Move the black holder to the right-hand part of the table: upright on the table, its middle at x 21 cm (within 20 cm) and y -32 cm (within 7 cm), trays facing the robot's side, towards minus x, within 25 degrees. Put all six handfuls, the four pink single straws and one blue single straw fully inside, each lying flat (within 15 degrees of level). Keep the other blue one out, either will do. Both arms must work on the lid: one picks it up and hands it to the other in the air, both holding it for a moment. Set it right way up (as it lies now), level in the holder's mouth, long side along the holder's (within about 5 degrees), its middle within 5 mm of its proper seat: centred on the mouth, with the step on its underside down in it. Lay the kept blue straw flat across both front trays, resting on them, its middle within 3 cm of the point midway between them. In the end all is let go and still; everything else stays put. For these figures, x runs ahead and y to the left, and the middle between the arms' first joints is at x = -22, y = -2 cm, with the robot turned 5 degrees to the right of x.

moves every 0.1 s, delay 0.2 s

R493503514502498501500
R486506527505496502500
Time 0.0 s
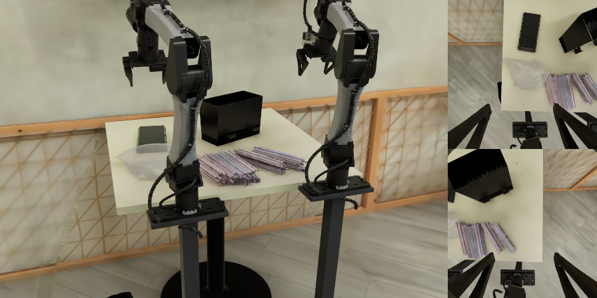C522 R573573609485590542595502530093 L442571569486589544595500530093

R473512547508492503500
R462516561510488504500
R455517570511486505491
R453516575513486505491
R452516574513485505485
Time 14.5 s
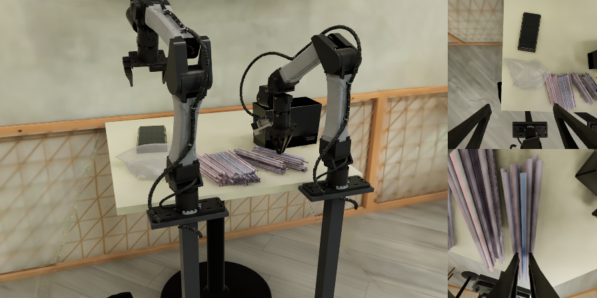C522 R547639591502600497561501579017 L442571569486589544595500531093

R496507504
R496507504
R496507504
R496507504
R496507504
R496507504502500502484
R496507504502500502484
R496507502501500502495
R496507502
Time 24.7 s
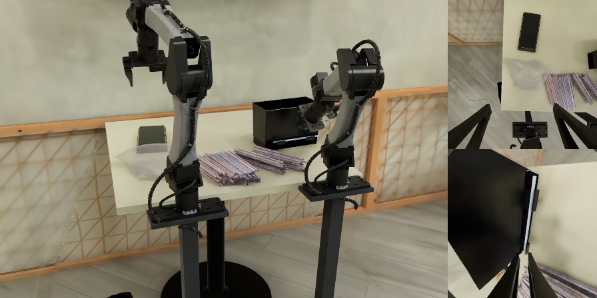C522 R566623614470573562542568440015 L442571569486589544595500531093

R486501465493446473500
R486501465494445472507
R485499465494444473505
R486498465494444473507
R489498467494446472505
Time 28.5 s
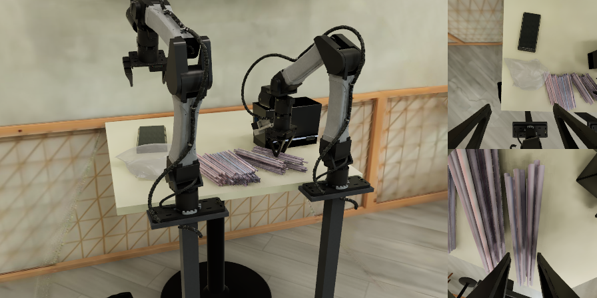C522 R546641591497600501561502579043 L442571569486589544595500531093

R497514505502500501500
R497508505
R497504506
R497500505
R497500504
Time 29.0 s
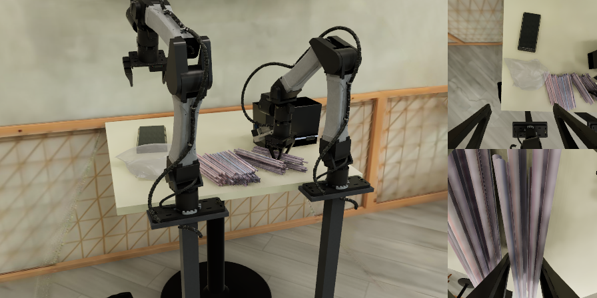C522 R546645591497600501561501579043 L442571569486589544595500531093

R497500504
R498500504
R498500503501500501460
R498499502501500501460
R499499502501500501472
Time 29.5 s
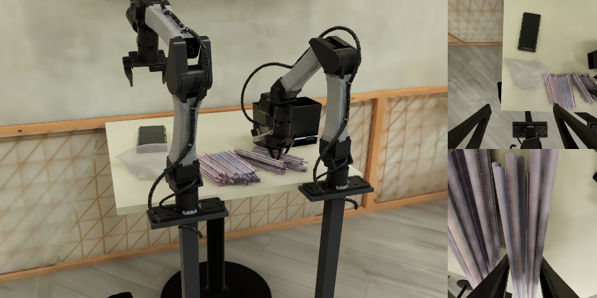C522 R546645591496600502561501579029 L442571569486589544595500531093

R499499501501500501472
R500499501500500500472
R504490498499499499490
R508481495497499498490
R511464493497501498490
R512448492496503498490
R510432490497507498490
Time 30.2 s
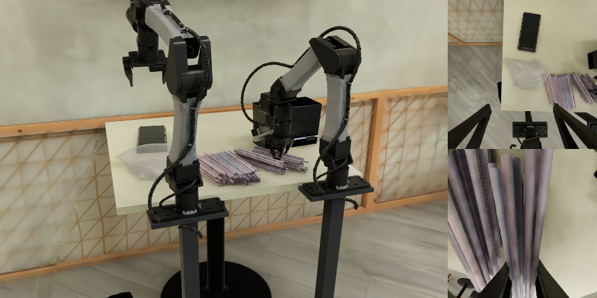C522 R547643590498600500561502579029 L442571569486589544595500531093

R509425486496510498490
R507422481495514497490
R506422479495517497490
R504428487496523498490
R504434495498529500490
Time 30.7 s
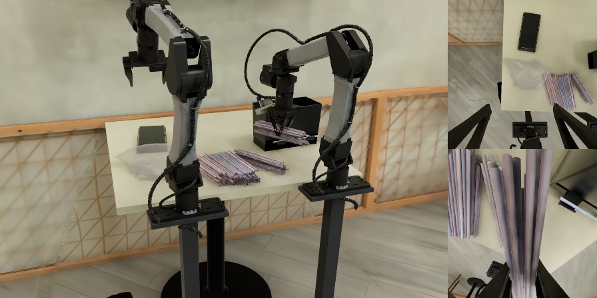C522 R546615591496600502569501572029 L442571569486589544595500531093

R508452510499540502490
R509469521499549503490
R514486532498557504490
R514493540499561505490
R515494544501562506490
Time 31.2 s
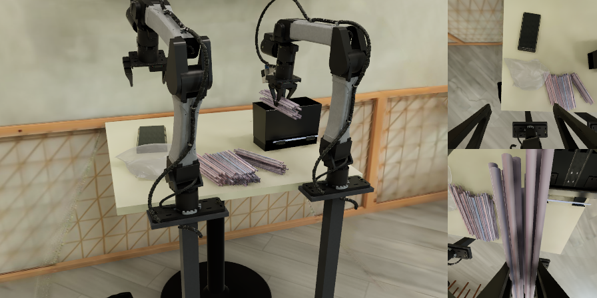C522 R546596598494600507594504533029 L442571569486589544595500531093

R516494545502563506490
R517494545502563505490
R518495545501563505490
R518496545501563504490
R519497544501563504490
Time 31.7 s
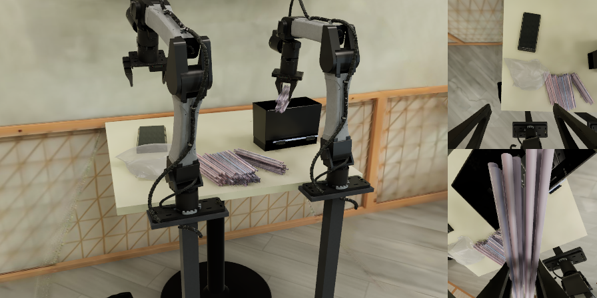C522 R552596615495599510590509458029 L442571569486589544595500531093

R518498543501557503490
R518499541501551502490
R515504538500537501490
R513508535499524500490
R509508524499512499490
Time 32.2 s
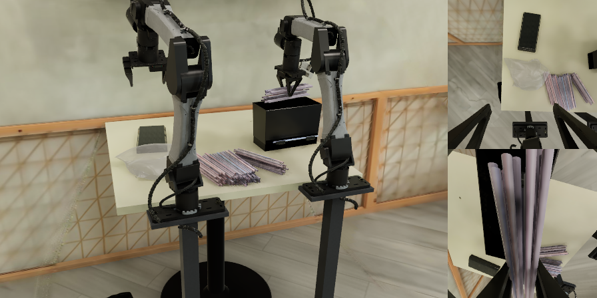C522 R557597634498599514545514412029 L442571569486589544595500531093

R506506516500505498490
R505501506
R505497504
R505496504
R505496504
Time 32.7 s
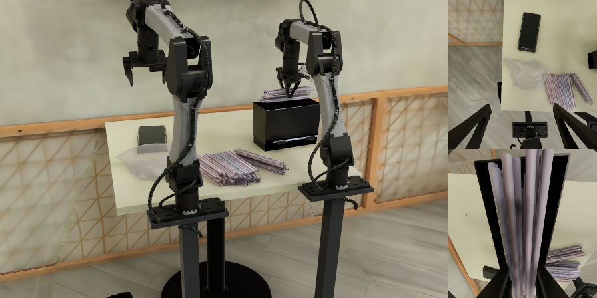C522 R558600640498599513537512408029 L442571569486589544595500531093

R504497502
R504500500
R503502498
R502502499
R502501499
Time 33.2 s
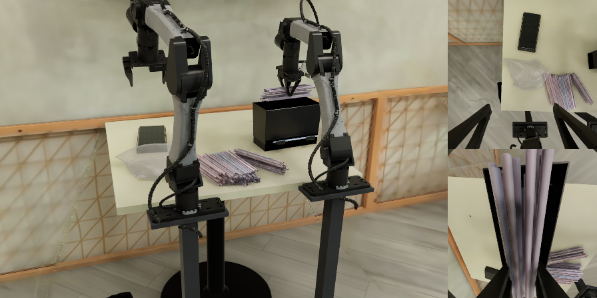C522 R558599641500599515537514408029 L442571569486589544595500531093

hold
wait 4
R500508500497500500490
R500515500495501499490
R500525501494501498490
R499532503493501497490
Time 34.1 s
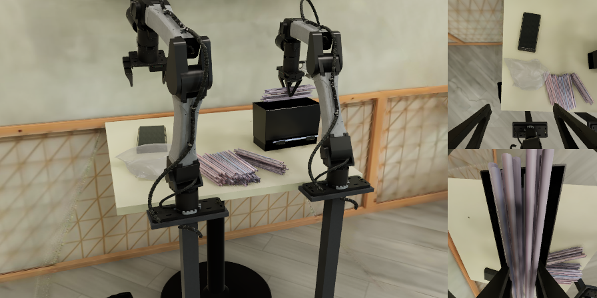C522 R559601641501599512536511407029 L442571569486589544595500531093

R499537504495501498490
R498540507497500498490
R498542505
R497541506
R498537504501500500490
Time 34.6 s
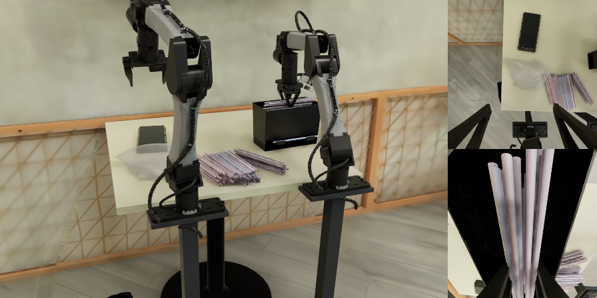C522 R559615641504600503535502407029 L442571569486589544595500531093

R498531503501500500490
R498517504
R498510501
R499505501
R499502500
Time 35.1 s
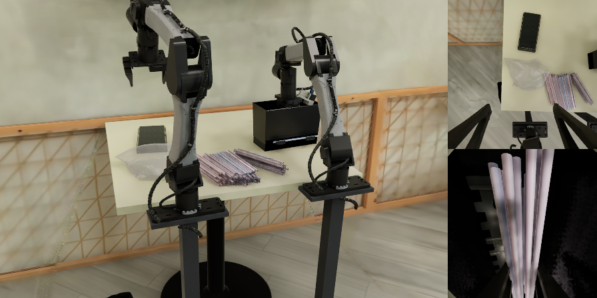C522 R560626640505600502535500407029 L442571569486589544595500531093

hold
hold
hold
hold
hold
hold
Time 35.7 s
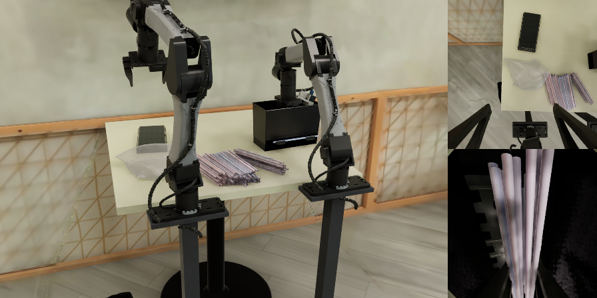C522 R560627640505600502535500406029 L442571569486589544595500531093

R500497500
R500497500
R500497500
R500496500
R500496501
R500496501
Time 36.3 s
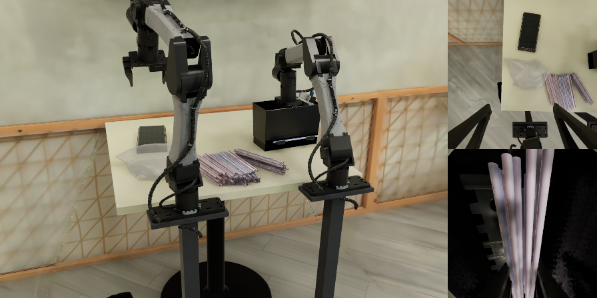C522 R560628640505600502535500406029 L442571569486589544595500531093

R500496501500500500514
R499496500500500500510
R499497500500500500509
R500497500
R500497501
R500497501
R500487497499500500500
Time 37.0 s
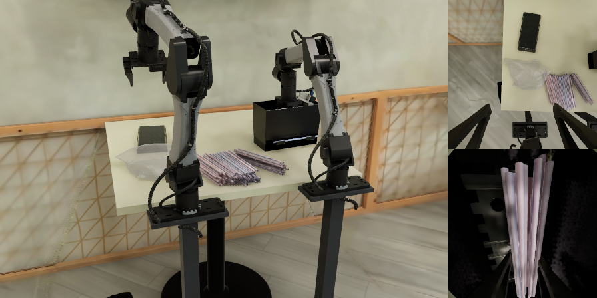C522 R560627640505600502535500406039 L442571569486589544595500531093

R501479492
R500461492500498501500
R498448491501497502500
R495444490504490503500
R492449485505484503500
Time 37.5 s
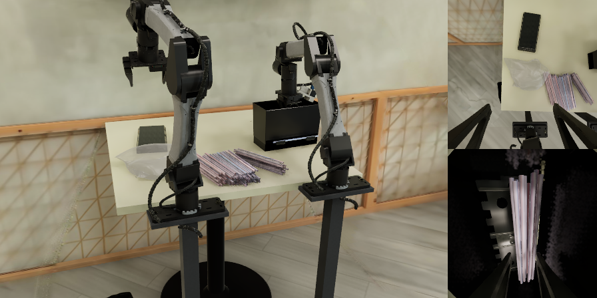C522 R560616640504600504535502406039 L442571569486589544595500531093

R484466474503468502506
R474478469503455501506
R467494459501444499500
R464505452499438497500
R464513453499435497500
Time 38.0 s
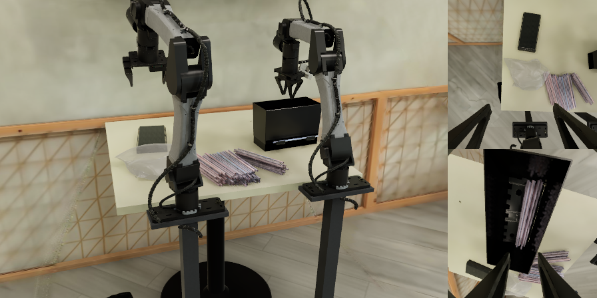C522 R555598631500599514565511425044 L442571569486589544595500531093

R463515456500434497500
R463523459502435498500
R462528461503435499500
R462539462503435499500
R461546465503435499500
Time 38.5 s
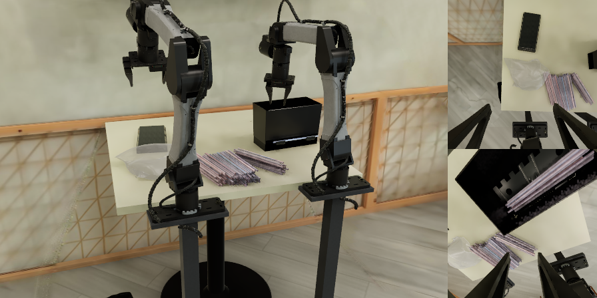C522 R543603609497599510600504494044 L442571569486589544595500531093

R462556466502438499500
R463561467501440499500
R470560472500452500505
R476555477499463501505
R484540488499479502500
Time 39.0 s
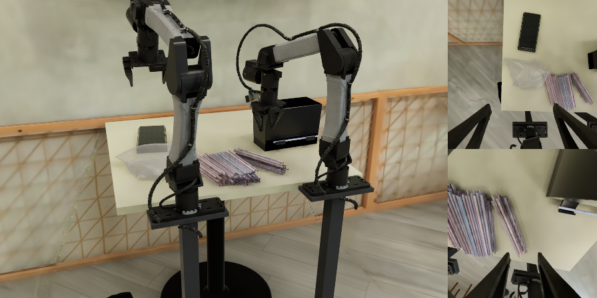C522 R533622591498600505577499564046 L442571569486589544595500531093

R491529494498491501500
R493519498498496501500
R495517497497498501500
R496516495496498500500
R497516494496498500500
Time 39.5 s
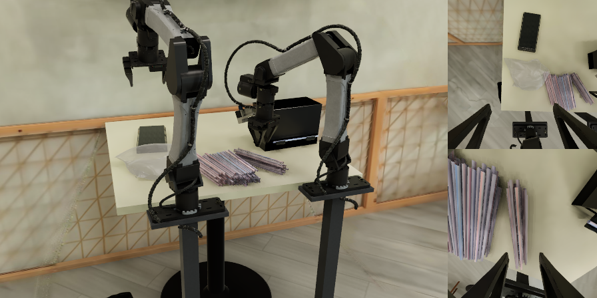C522 R531629589496600506567498574049 L442571569486589544595500531093

R498516494496498500500
R498516494496498499500
R498513495496498499500
R497508497498498500500
R497503498
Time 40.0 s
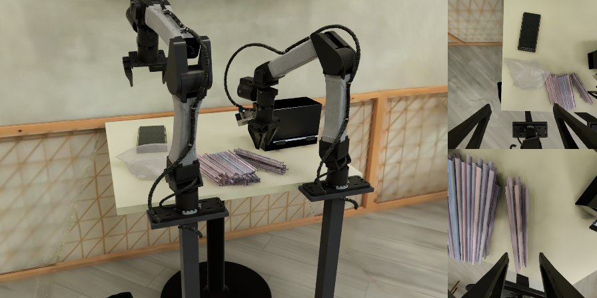C522 R531632588498600504567499575049 L442571569486589544595500531093

R499500498
R499499499
hold
hold
R500503499
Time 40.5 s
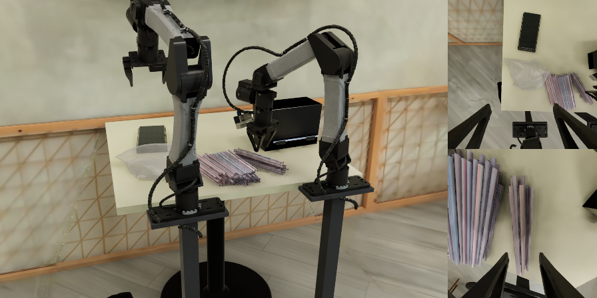C522 R530633588496600503566500576049 L442571569486589544595500531093

R499506499500501500500
R498510499
R496512499
R496516500500502501500
R497518501
R498520502
R498520503
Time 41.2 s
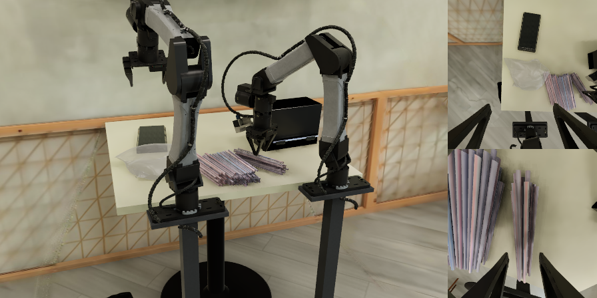C522 R529638587496600503565500576049 L442571569486589544595500531093

R499520503
R499519502500502500500
R499512502
R499506503
R499502503
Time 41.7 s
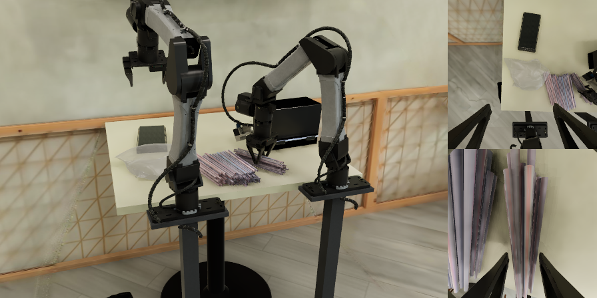C522 R530645586497600502565501576049 L442571569486589544595500531093

R500501502
hold
hold
R501501501500502500460
R501501501500501500460
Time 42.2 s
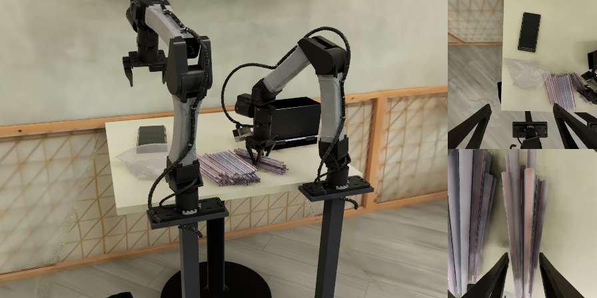C522 R529645587496600503565501576049 L442571569486589544595500531093

R501501500500501500471
R501501500500500500472
R501501500500500499472
hold
R505492498499500498490
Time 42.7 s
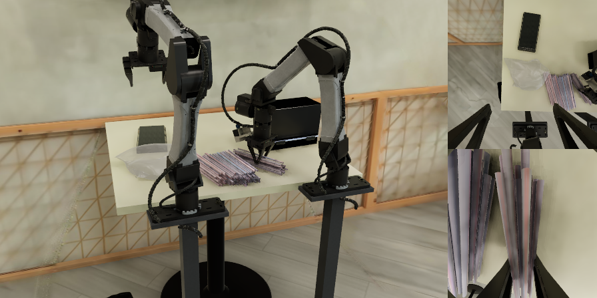C522 R529645587496600503566501575029 L442571569486589544595500531093

R510483497498500497490
R514465495497503496490
R518447494496505496490
R514427497498512498490
R512417499500518500490
R509415499499525500490
R510418499498530499490
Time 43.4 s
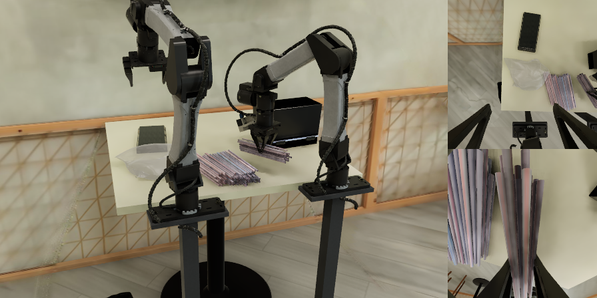C522 R532628587498600501572501569029 L442571569486589544595500531093

R511427508499536500490
R512435515500540502490
R518454527500548503490
R521468536500553505490
R526481545500558506490
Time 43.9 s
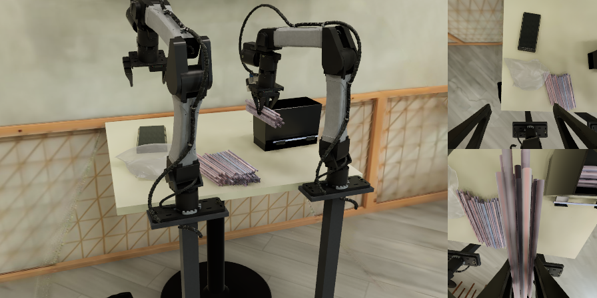C522 R532600595493600507595505531029 L442571569486589544595500531093

R527487552502559507490
R528490554502560507490
R529492554502560506490
R530492555503560506490
R531492554503560505490
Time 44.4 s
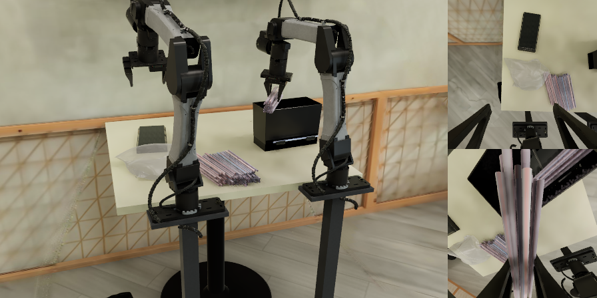C522 R545597618494599511586511451029 L442571569486589544595500531093

R530493553503556504490
R529495552502551503490
R523500545501536501490
R518505540501524500490
R510504526501511498490
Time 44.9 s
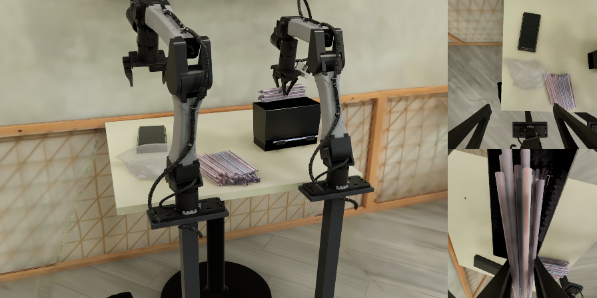C522 R554598639496599515542516411029 L442571569486589544595500531093

R505501518502503498490
R504496508502500498490
R505492504502500498490
R504492501502499498490
R504493501502499498490
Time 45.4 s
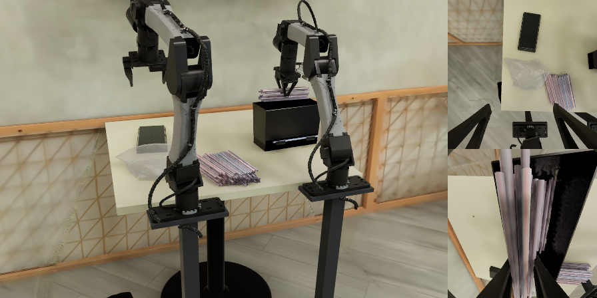C522 R556601646497599515534515407029 L442571569486589544595500531093

R504495501
R504494501
R504495501
R504495501
R503497501
R502497500
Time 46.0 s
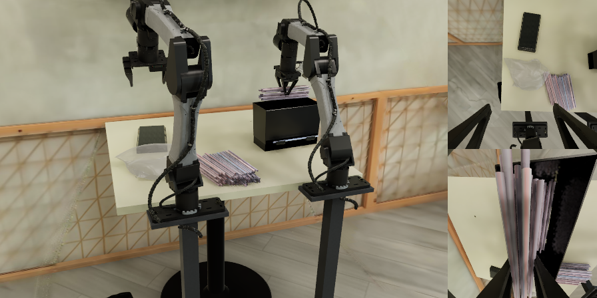C522 R556600646498599516535516408029 L442571569486589544595500531093

R501498500
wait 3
R499505501499501499490
R499512502498501499490
R498519504498501498490
R497526505497501498490
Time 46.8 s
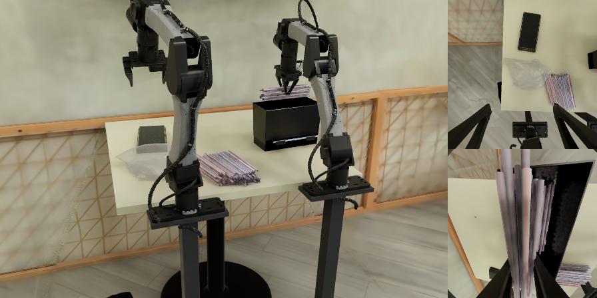C522 R557600647499599517535516408029 L442571569486589544595500531093

R496536506
R496542508499501500490
R497547507
R497545506
R497534505503501501490
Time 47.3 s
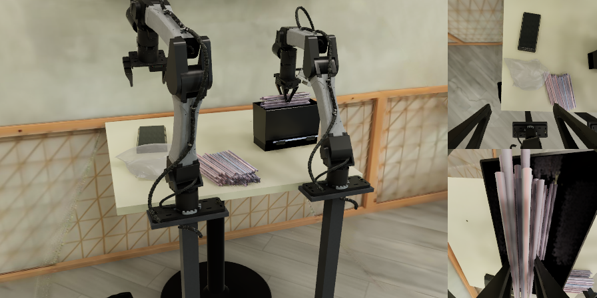C522 R557613647502599511536510407029 L442571569486589544595500531093

R497525504504501502490
R498513500505501502490
R500508495504501501490
R499501494503500501490
R499497495502501501490
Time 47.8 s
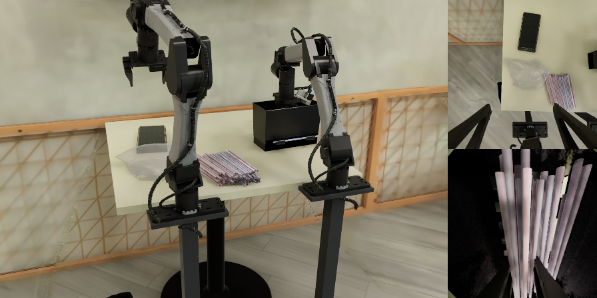C522 R558627645502600508536507407029 L442571569486589544595500531093

R499496498
R499497497
R498496497
R498496497
R499496497
R499496497
R499496497
R499497498
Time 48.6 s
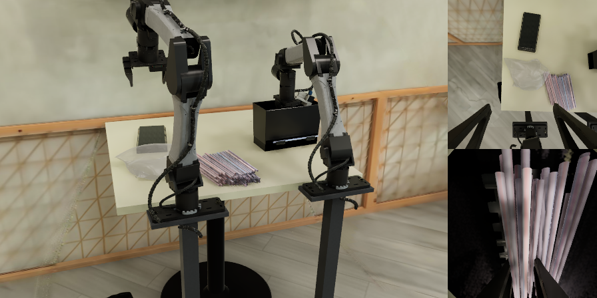C522 R558627644502600509535508407029 L442571569486589544595500531093

R499498500
hold
hold
hold
R499501500500499500514
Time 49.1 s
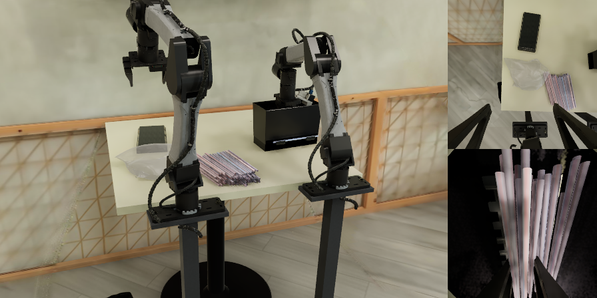C522 R558626644502599510534509407029 L442571569486589544595500531093

R499501500500499500510
R500501500500499500509
hold
hold
hold
R501492495498500500500
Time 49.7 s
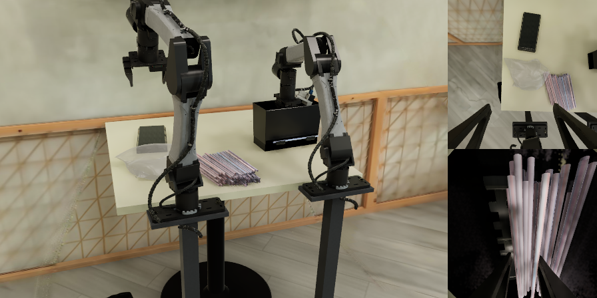C522 R558626644502599510534509407039 L442571569486589544595500531093

R502482491497499500500
R501462487497498500500
R500444486498497500500
R496434485501493501500
R494433482502489501500
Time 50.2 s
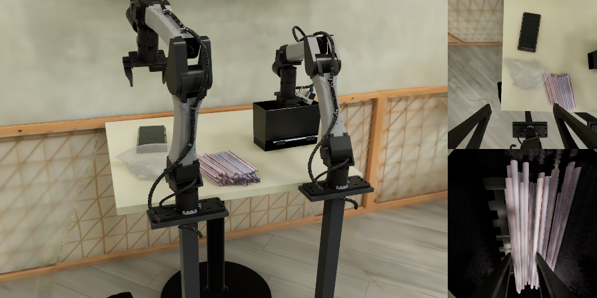C522 R559620643502600509535508407039 L442571569486589544595500531093

R482452469501475500505
R470469459500464498505
R458488444499453496500
R452499438498447496500
R451509438499445496500
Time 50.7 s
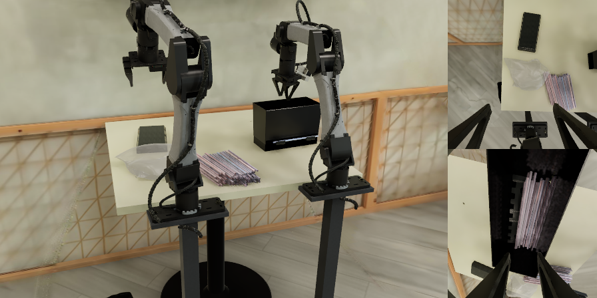C522 R551600633499599515561513422043 L442571569486589544595500531093

R450513444501446497500
R451523447502449498500
R450529450502451499500
R451538451501452498500
R451543452500452498500
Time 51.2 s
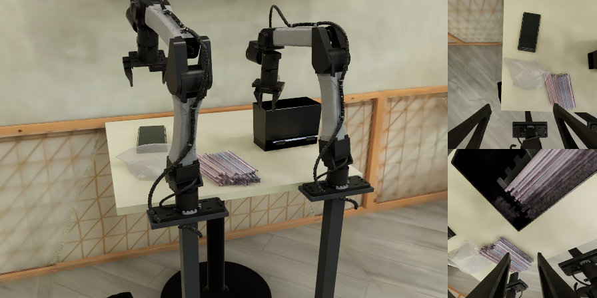C522 R532608605497600509598505479043 L442571569486589544595500531093

R452545452500454499500
R454544453500456499500
R463542462500466500500
R471542471499474499500
R484533485499487499500
